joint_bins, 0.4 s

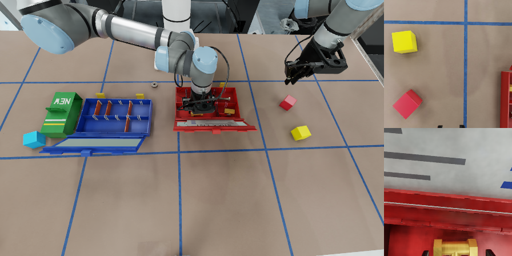R joints 24 -29 68 -87 106 69, 411 85 44, -1 -1 -100, 8 -100 1, 71. L joints -52 -89 -127 -88 -123 -49, 386 448 218, 0 0 -100, -1 -100 0, 24. Camera 803 7 704, -41 7 -91, 5 100 5

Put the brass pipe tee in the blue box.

127 129 120 136 127 129 207 128 128 128 128 128 128 68
